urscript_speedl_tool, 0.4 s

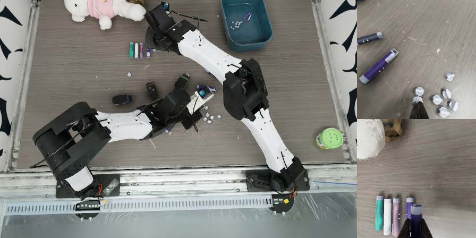R -75 803 540, -31 81 49, 94 34 3, 12. L 82 820 292, 67 63 39, 51 -1 -86, 2. Camera 861, 1 96 29, 100 -1 0

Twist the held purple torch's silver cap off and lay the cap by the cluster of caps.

speedl(in_tool([0.000, -0.001, 0.001, 0.00, 0.00, 0.00]), a=5) # right
rq_move(255) # right
speedl(in_tool([0.000, 0.001, -0.001, 0.00, -0.01, 0.01]), a=5) # left
rq_move(255) # left
